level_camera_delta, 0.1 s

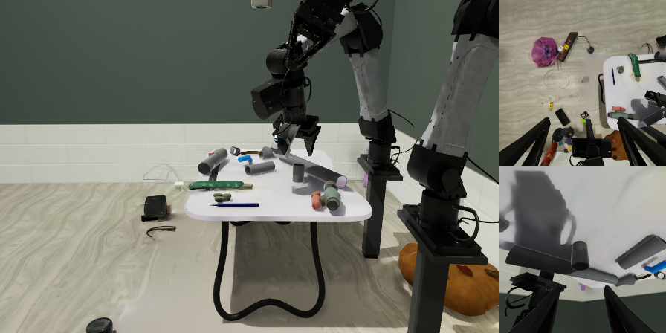R 130 230 1030, 17 91 37, -86 -5 51, 63. L 69 4 660, -47 88 2, 7 1 100, 95. Camera 319, 0 26 97, 100 0 0

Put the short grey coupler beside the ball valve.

R503511498503497492499
